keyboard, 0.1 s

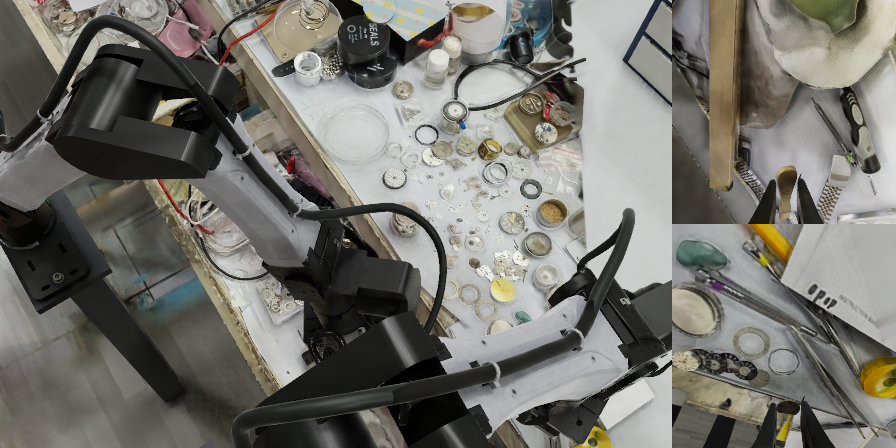R 201 792 171, -1 100 -1, 81 0 -58, 16. L 30 938 283, 22 97 -14, -97 22 -6, 13. Camera 823, 0 90 44, 100 0 0

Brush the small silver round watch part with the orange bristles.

R> x4 L> s1 x6
